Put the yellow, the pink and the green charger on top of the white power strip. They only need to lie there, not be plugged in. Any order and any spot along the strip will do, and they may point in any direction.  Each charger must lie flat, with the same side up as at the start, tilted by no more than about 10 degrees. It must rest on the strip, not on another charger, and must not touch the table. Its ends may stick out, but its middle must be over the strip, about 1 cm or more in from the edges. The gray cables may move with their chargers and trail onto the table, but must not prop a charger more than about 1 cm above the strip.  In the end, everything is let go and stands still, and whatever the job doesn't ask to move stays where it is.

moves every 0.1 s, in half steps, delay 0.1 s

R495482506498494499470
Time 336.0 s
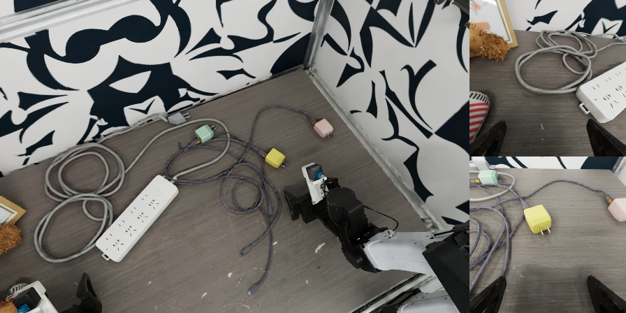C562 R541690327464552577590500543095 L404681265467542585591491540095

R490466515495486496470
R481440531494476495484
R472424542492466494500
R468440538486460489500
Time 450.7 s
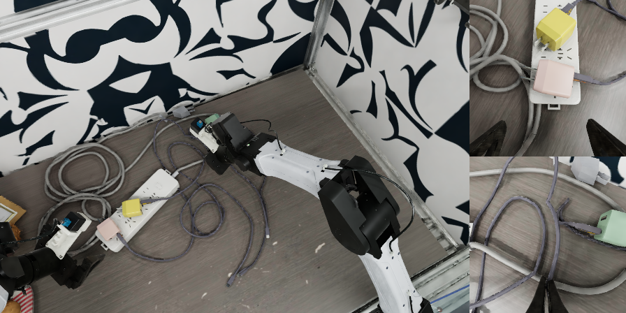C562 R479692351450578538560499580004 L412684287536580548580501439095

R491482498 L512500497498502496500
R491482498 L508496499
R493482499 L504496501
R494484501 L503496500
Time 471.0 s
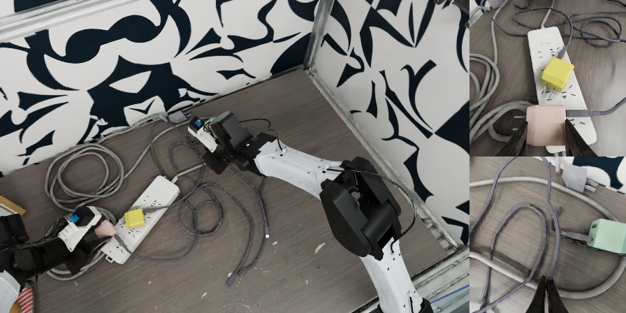C562 R478689350448576539560500580004 L421680293550568554570504429042

L500508503
L500508503
L500508503
L500506503
L500506503
L500504503
hold
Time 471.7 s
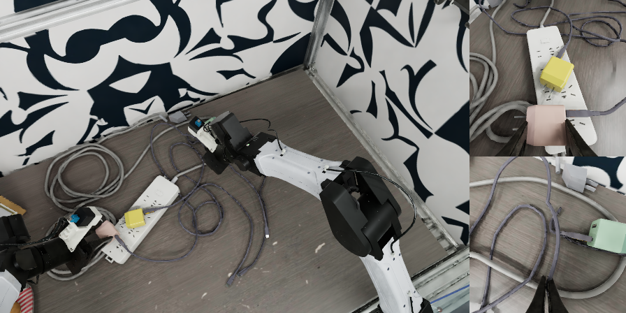C562 R478689350448576539560500580004 L421681293551568553570503429042

hold
hold
L500508503
L500512503
L499510502
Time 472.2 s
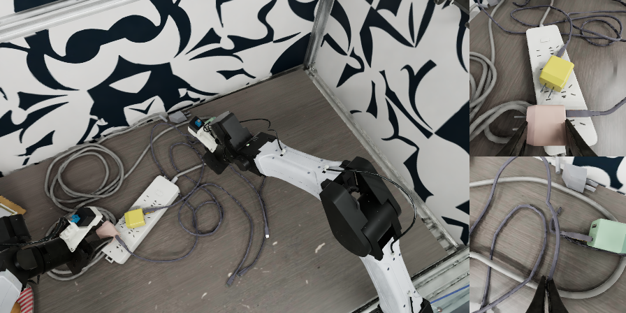C562 R478689350448576539560500580004 L422682293551568553570502429042

L499512502
L500516500
L500516500
L501520498
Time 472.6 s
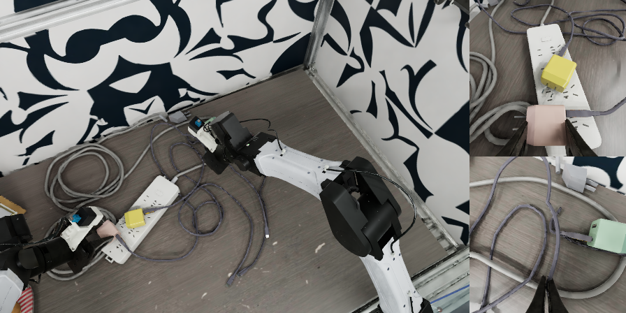C562 R478689350448576539560500580004 L421682294551567553570503429042

L502524494
L502522494
L503526492
L503530492
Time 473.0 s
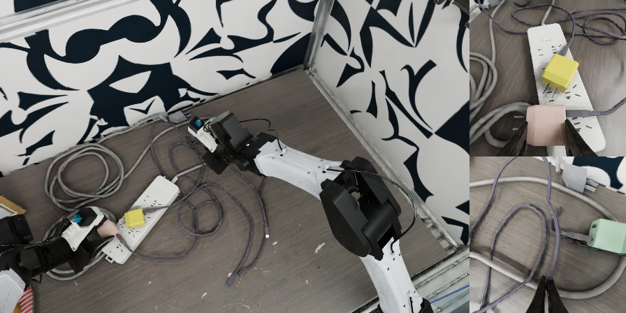C562 R478689350448576539560500580004 L421683295551567554570504429042

L502530491
L502534491
L500542490493498502490
L500500500500500500490
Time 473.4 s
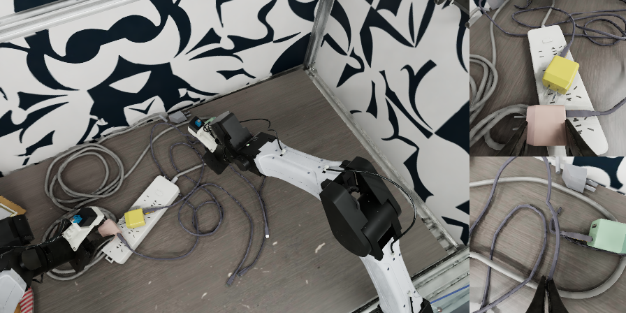C562 R478689350448576539560500580004 L421683295552565555570505429042

L500500500
hold
hold
R500500500500500500540 L498502499500500500525
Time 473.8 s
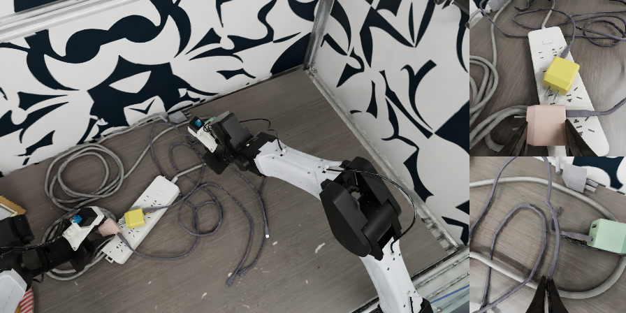C562 R478689350448576539560500580004 L422683295552565556570505428042

R500500500500500500540 L498502499499500502525
R500500500500500500540 L498502499499500502522
R500500500500500500518
R500500500500500500511
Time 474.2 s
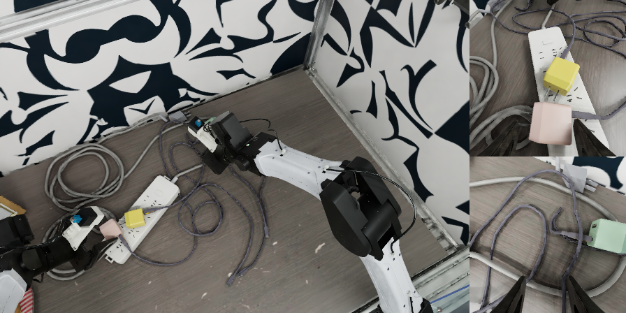C562 R478689350448576539560500580057 L422683296552565556570505428065

hold
hold
L500504497
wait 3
R499480502502504504500 L492478491
R499460502505508507500 L487454485
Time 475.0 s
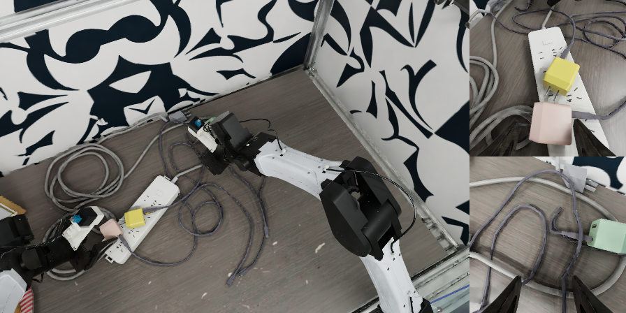C562 R478689350448576539560500580059 L422683295552565555570505428065

R502438520510518510500 L478444467501492498500
R505418539514526514500 L474438452505484497500
R505430539513524513500 L476446453507484498500
R509448560513524513500 L479460456509478495500
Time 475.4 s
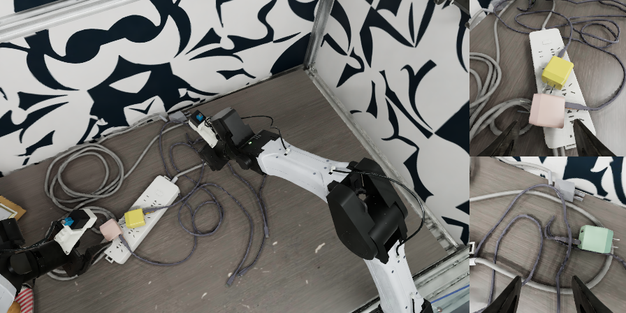C562 R478682353448573545565499576059 L419678290550565557573503432065

R511462580513526515500 L482474461512476494500
R510468581514524514500 L487486462509478492500
R516486594513526513500 L477480464513474493500
R517512598510526510500 L474474465517470495500
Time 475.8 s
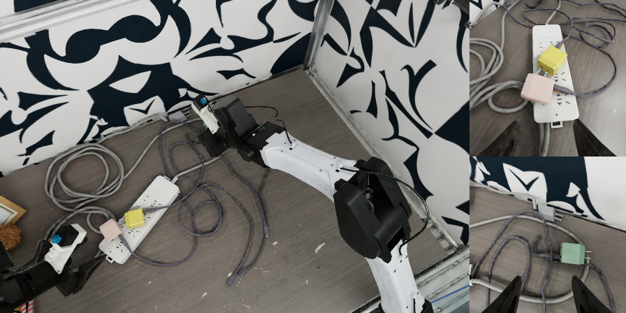C562 R479674361448566554571499570059 L418678283547564561579500439065

R514530582505522507500 L479476466517474495500
R514534554502516504500 L474474465517470495500
R508528529499510502500 L472474468518470496500
R501518518502506501500 L476480463517470495500
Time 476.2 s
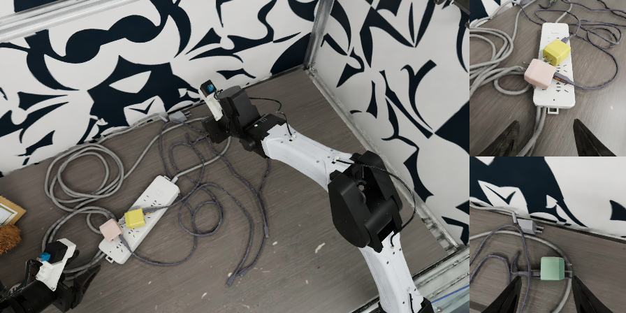C562 R481675370450563560577500564059 L415679276540561569587499451065

R499518514 L475476470517474498500
R499518514 L477476477516478500500
R500520513 L479476481516482500500
R500522513 L482478484513484500500
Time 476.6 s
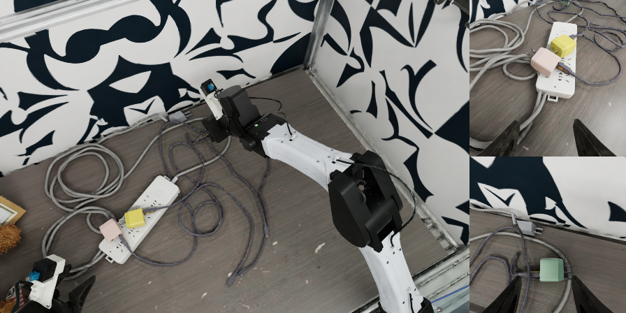C562 R481674371450562560577500564059 L413679270532557575593497463065

R500522513 L484480485513486500500
R500522513 L487480485512488501500
R500522513 L488480483512488501500
R500522513 L488480483510488500500
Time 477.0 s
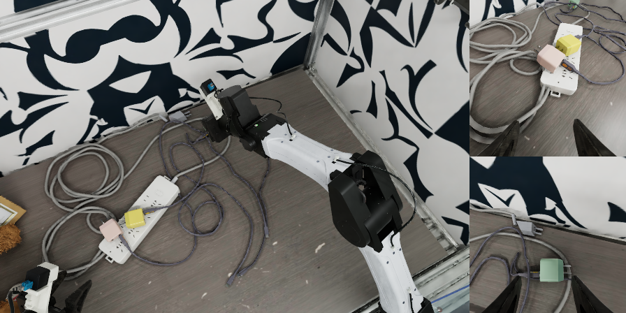C562 R481674371450562560577500564059 L411679267528555579595496469065

R500522513 L491480488509490502500
R500522513 L492482494509494502500
R500522513 L494482498508496503500
R501520511 L494484498508496503500
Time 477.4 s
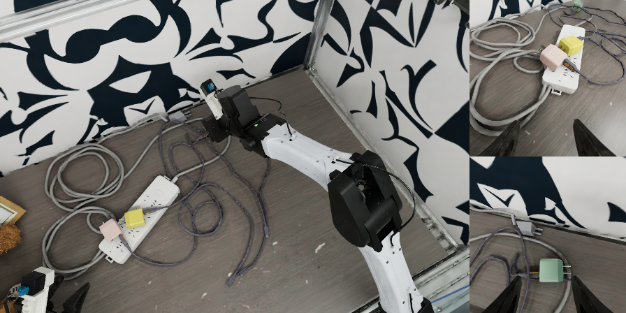C562 R481675371450562561577500564059 L411679266526554580596496472065

R502516507 L495484496508498503500
R502506504 L495486496508498503500
R502498504 L497486495506498505500
R502500504 L497486495506498505500
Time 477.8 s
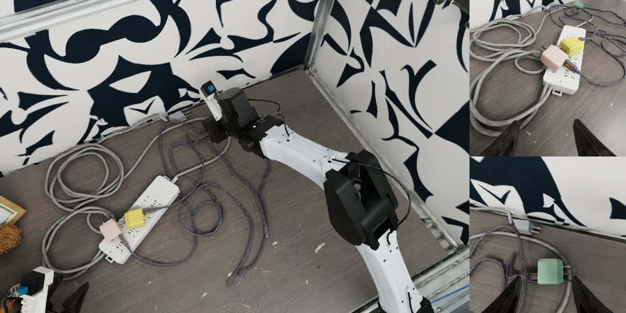C562 R481677372451562561578499563059 L410678267526554580596496472065

L497486495508498503500
L497486495508498503500
L497486495506498505500
L498486496506498505500
L498486496508498503500
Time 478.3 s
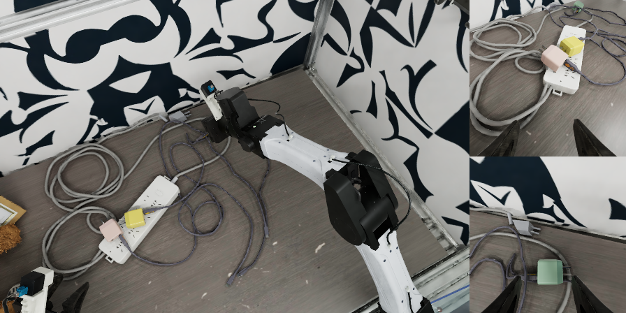C562 R481677372451562561578499563059 L410678266525554580596496472065

L498486496508498503500
L498484496506498502500
L497484498505498504500
L497484498505498504500
L498484496505498504500
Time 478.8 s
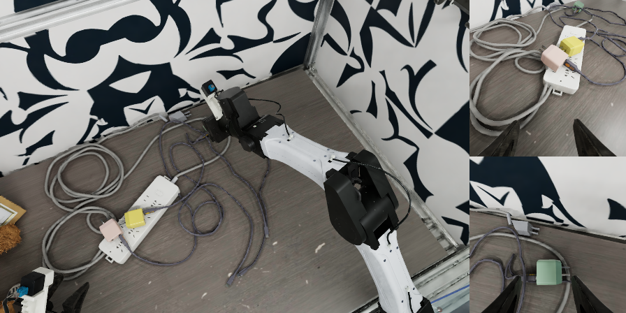C562 R481677373451562561578500562059 L410679266525554581596496473065

L498484496505498504500
L498484496505498504500
L497484498505498504500
L497484498505498504500
L498488496
L498492496
L498494496
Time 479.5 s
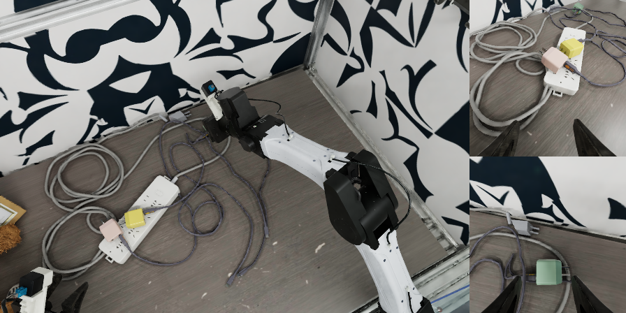C562 R481677373451562561578500562059 L410677267525553581596497472065

L498494496
R492512507 L498494496
R486524514 L498494496
R481538521502498501500 L498494496
R485544519 L497494498
R488540516 L497494498
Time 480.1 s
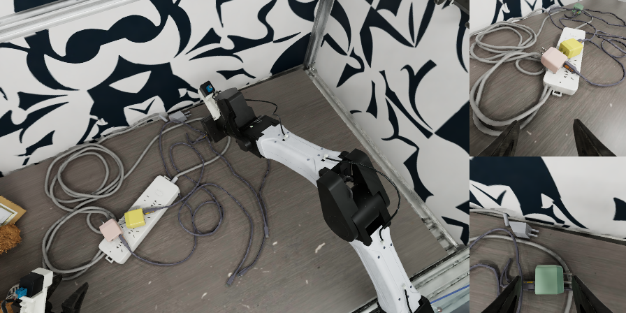C562 R479683375451562562578500562059 L410677266524553581596497473065

R491518511 L496496499
R493508509
R495504506
R495508506
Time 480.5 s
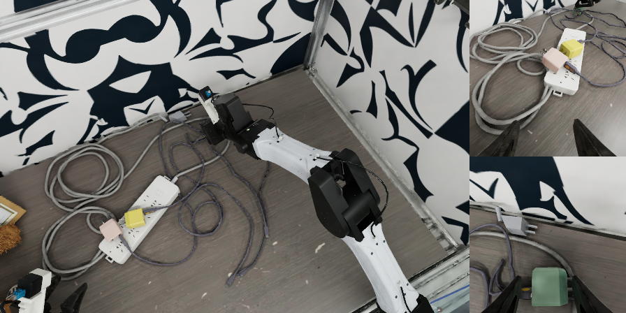C562 R478686377451562562578500562059 L410677266524553582596497473065

R496516505
R496518505
R496518505
R495512503
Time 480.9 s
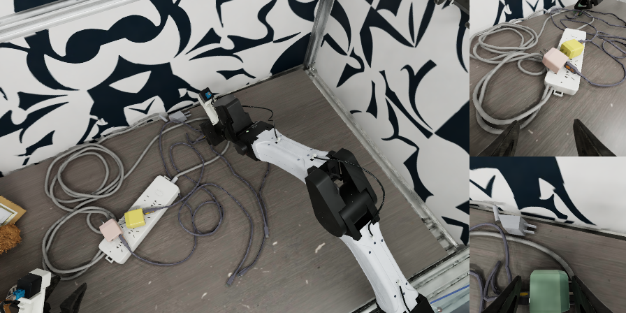C562 R478689377451562562578500562059 L410677266524553582596498473065

R496504502
hold
hold
hold
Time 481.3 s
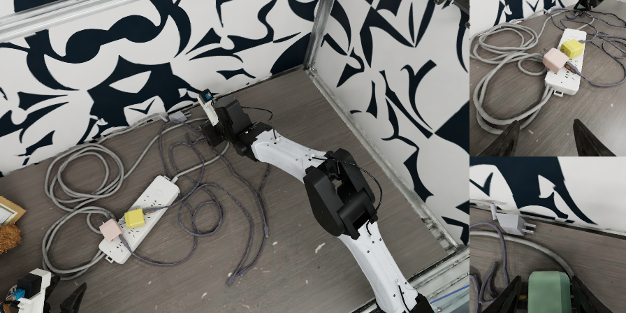C562 R478690378451561562578500562059 L410677266524552582596498473065

R497502500502498501460
R497502500502498501460
R498504499500498500460
R500504500500498500460
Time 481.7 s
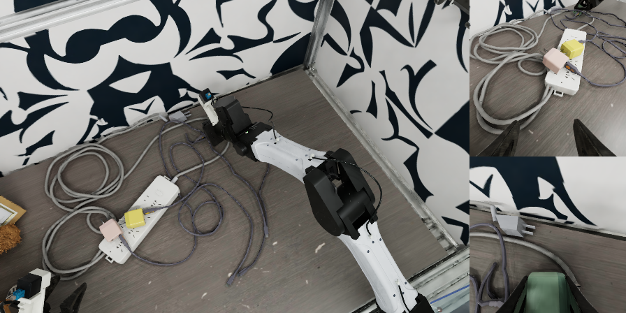C562 R478690378451561562578500562041 L410677266524552582596498473065

R501504498500498500460
R501504498
R501496498505500494490
R501490498510502487490
R501480496516504480490
R502470497522506472490
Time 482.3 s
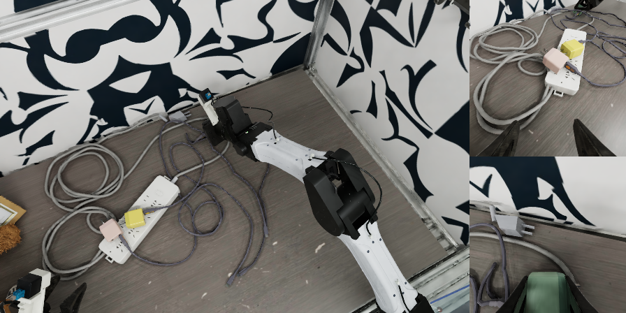C562 R478690378452561564579497562041 L410677266524552582596498473065

R505464497527508465490
R509458495528510461490
R512456494528510461490
R515452494528512458490
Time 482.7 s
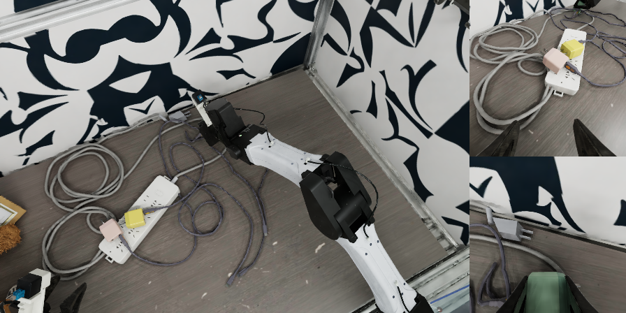C562 R477686379462557572579479558041 L410677266524552582596498473065

R518460494520510468490
R521466496514508476490
R535472504508506483490
R545472507505504487490
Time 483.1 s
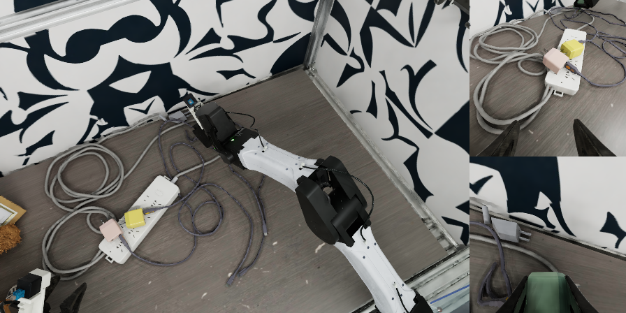C562 R476684378468555577577468555041 L410677266524552582596498473065

R567472515504504488490
R584472523503504490490
R595472528502504491490
R589470529501502493490
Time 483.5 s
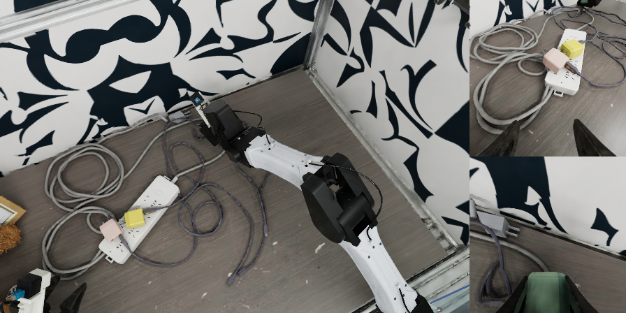C562 R483684380470555578577466553041 L410677266524552582596498473065

R559470513502498494490
R548470507502496494490
R539468502504496495490
R540468504502496497490
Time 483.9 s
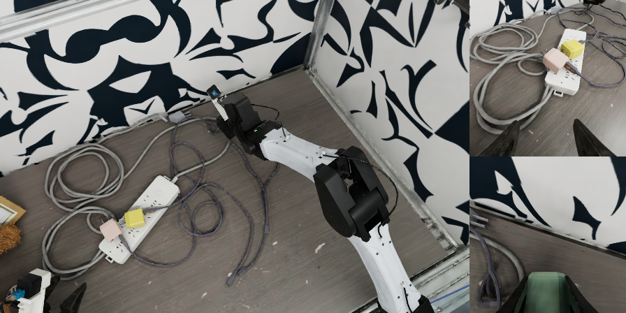C562 R492684385472556578578465553041 L410677266524552582596498473065

R538468504
R538468504
R536468503
R536468503502500494490
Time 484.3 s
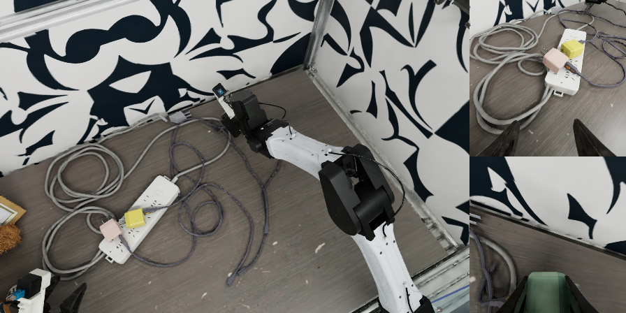C562 R496684386471556578577466554041 L410677266524552582596498473065

R538468504502500494490
R540470504502502494490
R543470503502502494490
R542472502502502494490
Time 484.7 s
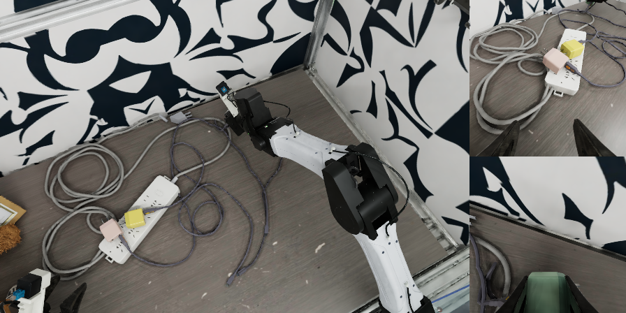C562 R498683387470555578577466554041 L410677266524552582596498473065

R536474500502502494490
R528476497501500493490
R522478494501500493490
R517478491502500494490
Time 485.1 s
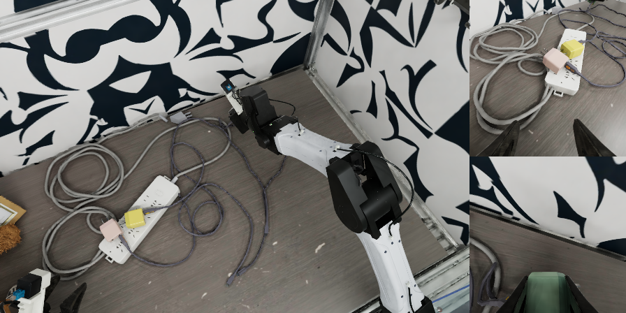C562 R501683388471555578577466553041 L410677266524552582596498473065

R510476490
R509472489
R506466492
R506466492
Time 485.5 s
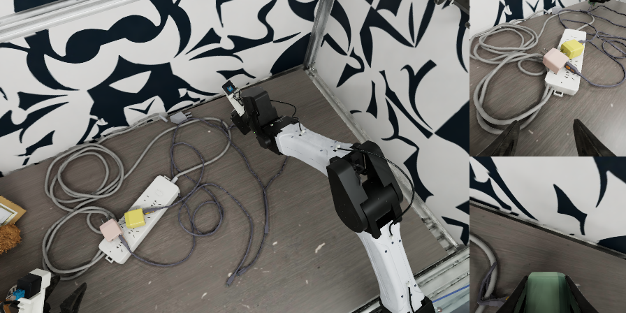C562 R502684388472557577577465554041 L410677266524552582596498473065

R506466492
R506466492
R506466492
R504466495
R501468498
R498478499
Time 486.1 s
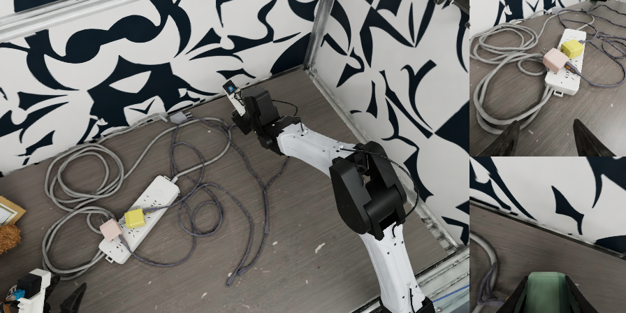C562 R503682387472556578576464553041 L410677266524552582596498473065

R500490497
R500494497
R500494497
R500494497
R500496497
R500494497
R500494497
R500494497
R500494497
R500494497
R498496499
